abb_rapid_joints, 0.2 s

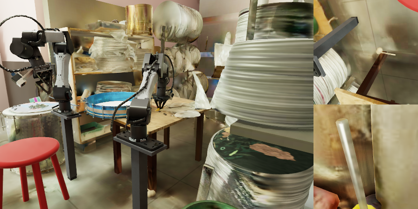R joints 30 149 132 -68 -5 32, 444 -38 22, 4 13 -99, -4 -99 -13, 15. L joints -142 75 68 -72 -25 51, -151 101 199, 11 -46 -88, 21 88 -43, 93. Camera -487 -828 325, 73 64 -22, 66 -75 0
T_ROB_R: MoveAbsJ [29.7,148.5,132.4,-68.3,-5.0,32.4], vmax, fine, tool0;
T_ROB_R: g_MoveTo 14.8;
T_ROB_L: MoveAbsJ [-142.1,74.8,68.4,-71.6,-25.4,51.4], vmax, fine, tool0;
T_ROB_L: g_MoveTo 92.5;

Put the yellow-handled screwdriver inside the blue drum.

T_ROB_R: MoveAbsJ [30.1,148.2,132.2,-68.4,-4.5,32.6], vmax, fine, tool0;
T_ROB_R: g_MoveTo 0.0;
T_ROB_L: g_MoveTo 92.9;
